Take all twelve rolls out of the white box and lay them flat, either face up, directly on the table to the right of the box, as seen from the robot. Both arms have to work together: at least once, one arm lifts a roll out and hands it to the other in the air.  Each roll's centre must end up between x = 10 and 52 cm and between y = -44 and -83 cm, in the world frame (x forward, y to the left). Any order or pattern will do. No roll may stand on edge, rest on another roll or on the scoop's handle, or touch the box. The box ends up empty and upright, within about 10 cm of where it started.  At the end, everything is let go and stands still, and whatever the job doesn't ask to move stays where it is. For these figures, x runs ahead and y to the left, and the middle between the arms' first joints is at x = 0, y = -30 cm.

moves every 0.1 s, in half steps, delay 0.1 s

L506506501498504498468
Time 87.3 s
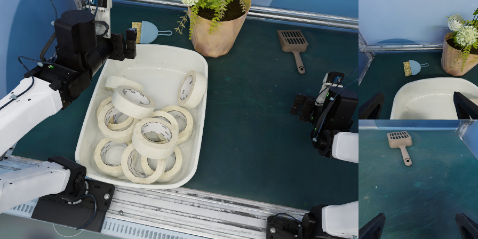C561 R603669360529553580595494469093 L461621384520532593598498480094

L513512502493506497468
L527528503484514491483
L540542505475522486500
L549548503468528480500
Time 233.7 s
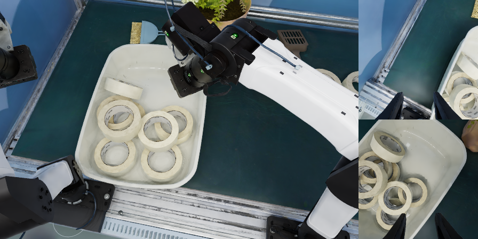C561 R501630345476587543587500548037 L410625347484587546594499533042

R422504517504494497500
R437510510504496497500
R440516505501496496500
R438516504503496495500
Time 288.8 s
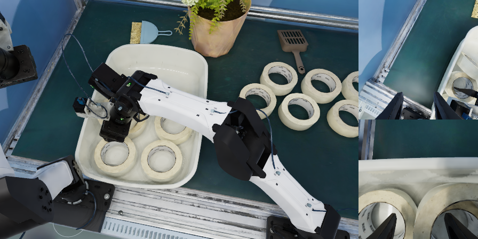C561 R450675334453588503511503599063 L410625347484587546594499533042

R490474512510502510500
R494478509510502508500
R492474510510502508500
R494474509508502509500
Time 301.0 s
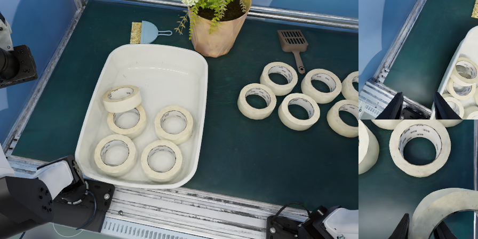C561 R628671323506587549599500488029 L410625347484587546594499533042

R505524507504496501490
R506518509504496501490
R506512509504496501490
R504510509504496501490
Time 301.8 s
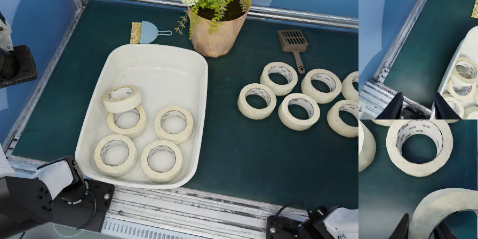C561 R629673323507587549599499488029 L410625347484587546594499533042

R503508507505496503490
R503508507504496501490
R503508507504496501490
R502508508502496502490
R502508508503494504490
R502508508503496504490
R502508508502496502490
R502508508503496504490
R503508507
R503508507
R502506508502496502490
R502506508502496502490
R503506507502496502490
R503506507
R503506507
R503506507
R503506506
R503506506
R503506507
R502506508504496501490
R502510510502496502490
R502516510500496502490
R502522510498496502490
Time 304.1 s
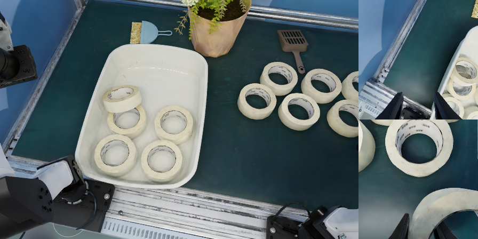C561 R629674323506587549599500488028 L410625347484587546594499533042

R503524507
R504524509498498500490
R503524507
R502524508496498499490
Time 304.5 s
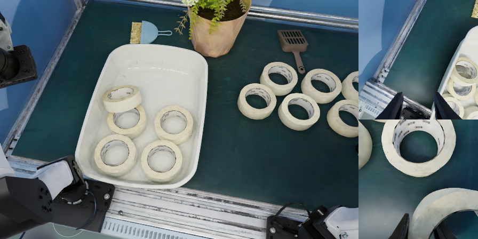C561 R629676323505587549599501488028 L410625347484587546594499533042

R503526504
R503528504
R503530504
R503528504
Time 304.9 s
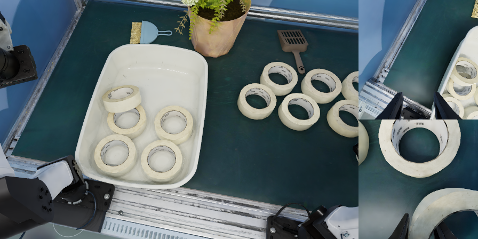C561 R629679324505588547599500489028 L410625347484587546594499533042

R503526504
R505526503
R503528504
R503528504
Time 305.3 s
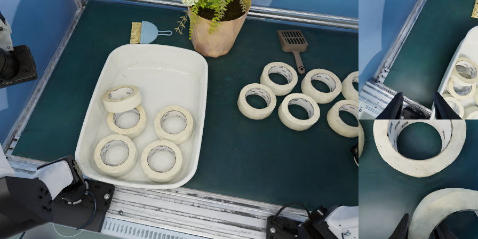C561 R629682324505588547599500489028 L410625347484587546594499533042

R503526504
R503526504
R502528502
R500528502
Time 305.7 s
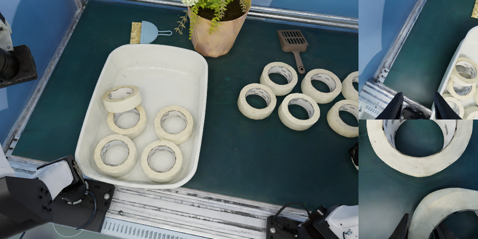C561 R629684324505588547599500489028 L410625347484587546594499533042

R500528502
R502526502
R502526502
R500500500
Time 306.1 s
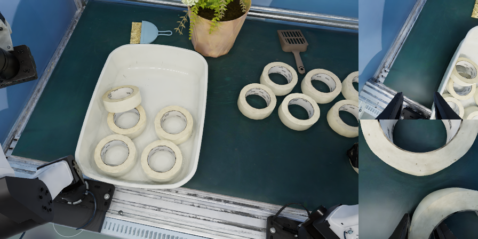C561 R629686324505588547599500489028 L410625347484587546594499533042

hold
R500500498
hold
R500500500500500500517
R500500500500500500517
R500500500500500500515
hold
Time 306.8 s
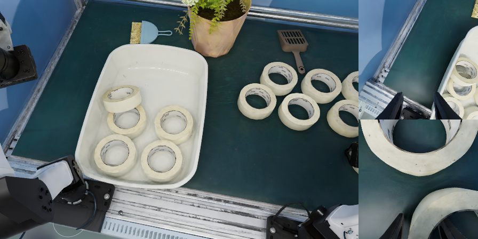C561 R629686324506588547599500489043 L410625347484587546594499533042

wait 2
R500496500
R500490500
R502468502
R505448503
R503426504
R494418501
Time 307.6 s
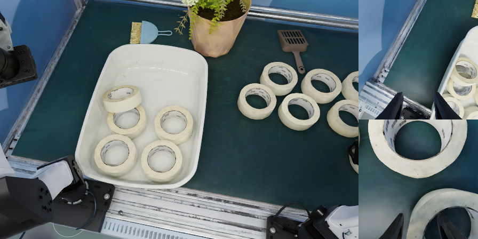C561 R631679325508587549599498489043 L410625347484587546594499533042

R462430505493496507500
R437442510488492512500
R413466515485490515500
R409482513483492516500
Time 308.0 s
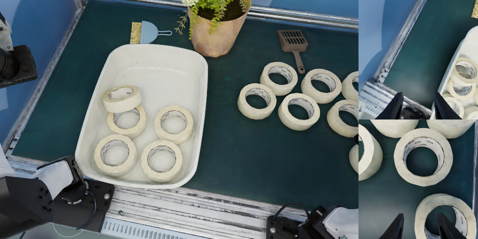C561 R624667329504587549600498495043 L410625347484587546594499533042

R409490513484492513500
R442494507487498509500
R446490504489500506500
R440486505489498504500
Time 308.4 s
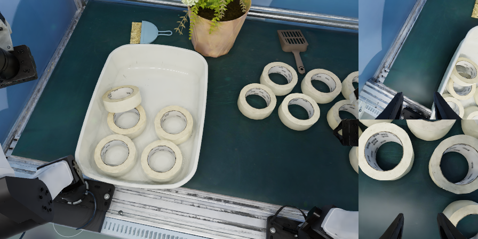C561 R612667331497590544600502502043 L410625347484587546594499533042

R423482511489494504500
R442486507491496504500
R445486500490498502500
R438486496490498502500
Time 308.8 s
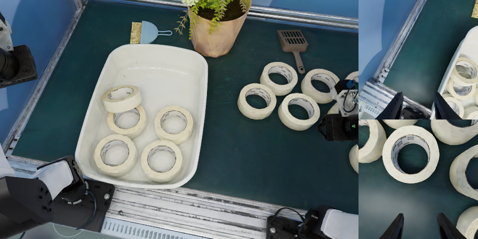C561 R600665333493591540600504508043 L410625347484587546594499533042

R422482495490494500500
R442484495492496502500
R447486490490498500500
R441484489489498498500
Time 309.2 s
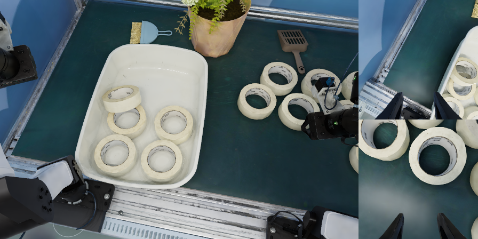C561 R588663332490593536599505514043 L410625347484587546594499533042

R424482486489494498500
R445482488493498497500
R451480491493500497500
R444478496491500496500
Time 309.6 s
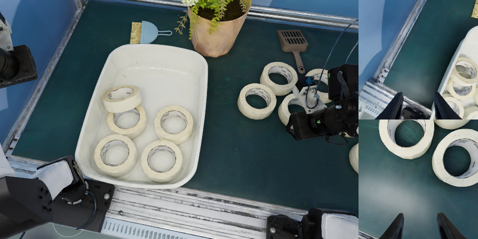C561 R577661331488594533598505521043 L410625347484587546594499533042

R429472499491494496500
R451482501493498497500
R455488500491502496500
R449490500491500494500
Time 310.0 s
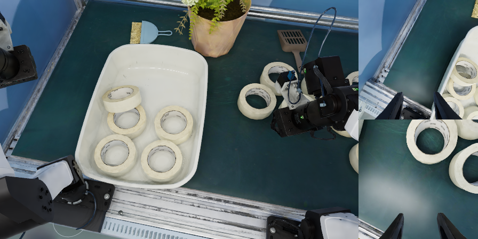C561 R566657331486594531596505526043 L410625347484587546594499533042

R428480506493496493500
R446484506493498495500
R451486501495502495500
R446488496495502493500
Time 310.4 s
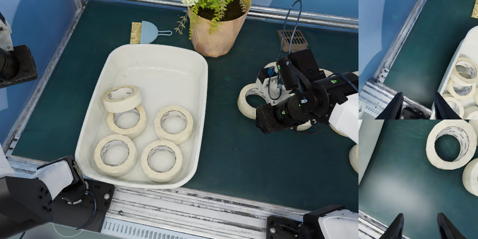C561 R554654332485595529595505532043 L410625347484587546594499533042

R430484495495498493500
R445486498495498493500
R451488497497502493500
R446488494497502493500
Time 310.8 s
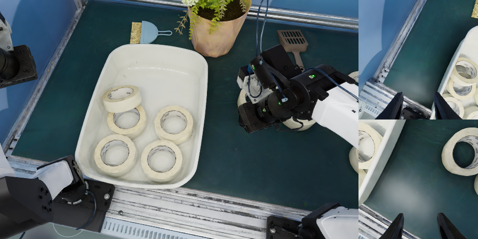C561 R543651331485595527593504537043 L410625347484587546594499533042

R429486491498498492500
R450490495498500492500
R452496507498502492500
R448498514498502492500
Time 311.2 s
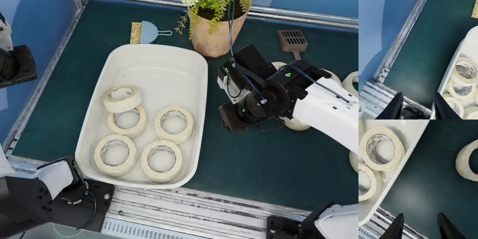C561 R531649329484595526591504541043 L410625347484587546594499533042

R433496523498500492500
R421502525498498492500
R424506531500502492500
R427512532500502492500
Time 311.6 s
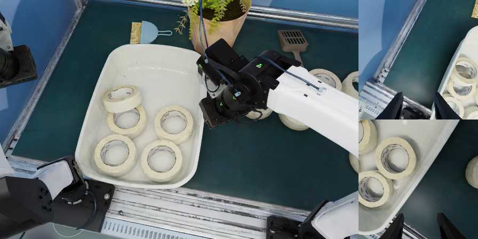C561 R518648333484595526590503544043 L410625347484587546594499533042

R452512524500504492500
R451516522501502494500
R445520521501502494500
R427524524501500494500
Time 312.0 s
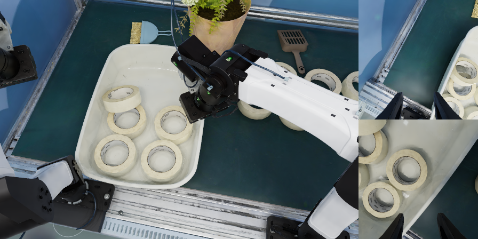C561 R508649337484595526589503545043 L410625347484587546594499533042

R445524519500500492500
R448530514500500492500
R445532512500502492500
R434536515502500491500
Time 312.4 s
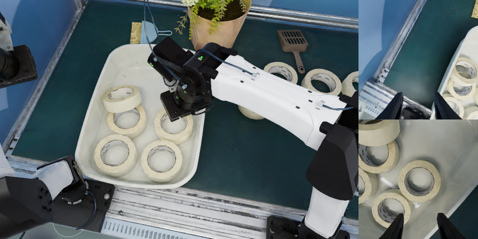C561 R497652339484595526588502547043 L410625347484587546594499533042

R447536510500500492500
R463542507500502492500
R477540506500504492500
R475538509503504493500
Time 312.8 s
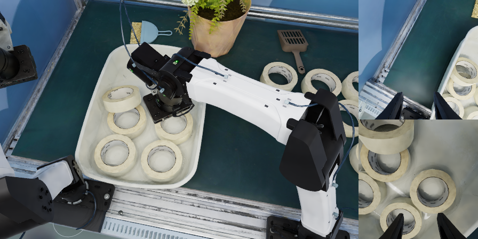C561 R488656339484596525588502548043 L410625347484587546594499533042

R475538509503502493500
R475534509
R480528512
R484526511
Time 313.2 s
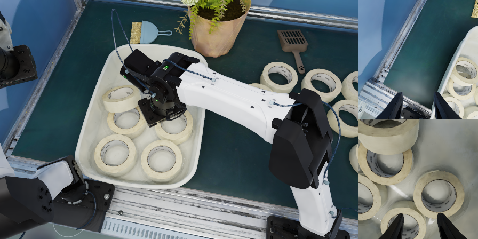C561 R486660339486596525588501548043 L410625347484587546594499533042

R488528510
R490530510
R492534510
R495534507
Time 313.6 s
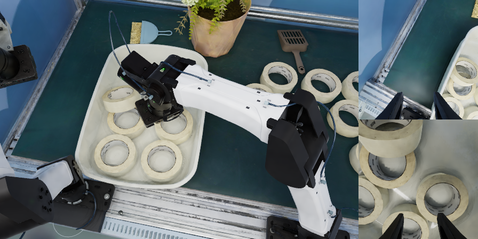C561 R483661339484595526588501548043 L410625347484587546594499533042

R499532506501502494500
R503530504501502494500
R505530503500502492500
R505532503500502492500
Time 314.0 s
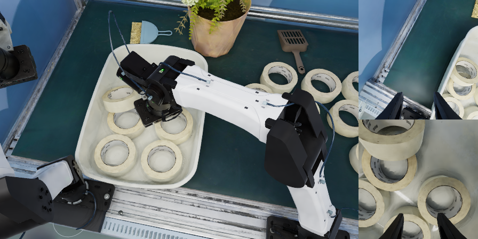C561 R483662340484595526588502548043 L410625347484587546594499533042

R505530503500502492500
R505530503500502492500
R506530501500502492500
R506530501500502492500
R506526501498502492500
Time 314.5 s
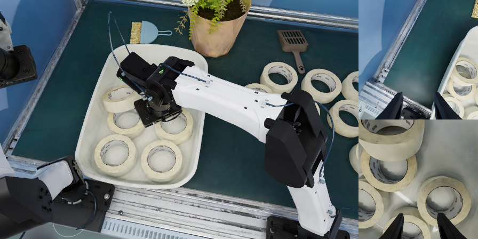C561 R483663340484595526588501548043 L410625347484587546594499533042

R504520501501502494500
R503518504501502494500
R502518502
R502518502
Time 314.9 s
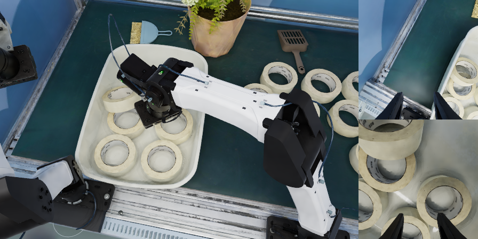C561 R483663340485595526588501548043 L410625347484587546594499533042

R502516502
R502516502
R502516502
R502516502
R502516502
R502516502
R502514502
R502508502
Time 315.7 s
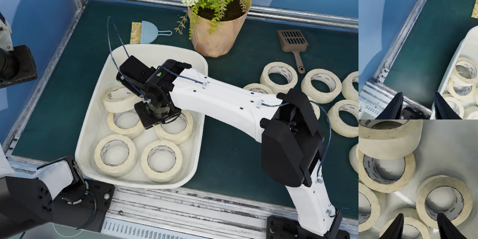C561 R483665340487596526588499547043 L410625347484587546594499533042

hold
hold
hold
R500504502500500500518
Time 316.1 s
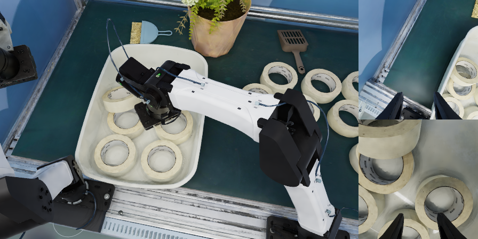C561 R483666340487596527588498547043 L410625347484587546594499533042

R500510502500500502518
R500524502502500502510
R503538504
R503544504
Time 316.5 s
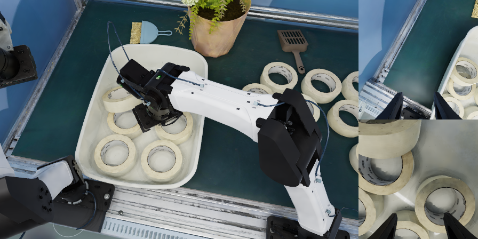C561 R484669340488596527588498547061 L410625347484587546594499533042

R500542508505498503500
R498544509505498505500
R496540509505498505500
R494532509505500505500
